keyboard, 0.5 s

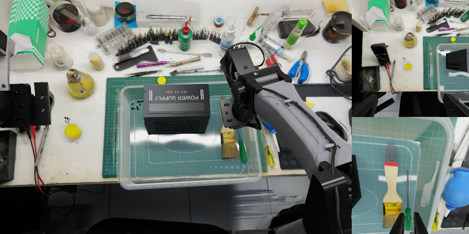R 165 737 250, 10 99 9, 98 -11 13, 15. L -270 502 205, 0 88 47, 100 -1 3, 91. Camera 812, 0 94 33, 100 0 0

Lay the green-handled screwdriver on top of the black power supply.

R> x1 L> d1
